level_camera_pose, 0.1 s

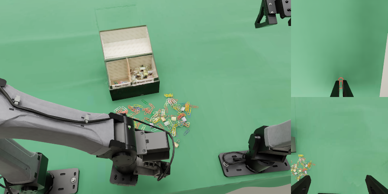R 340 325 461, -7 89 44, 99 2 11, 92. L -52 607 151, -1 100 -3, -10 -3 -100, 7. Camera 622, 0 82 57, 100 0 0
R585581365493589544599502511092 L487652288499600497490497400007

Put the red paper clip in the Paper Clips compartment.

L489643289501600499490500400003
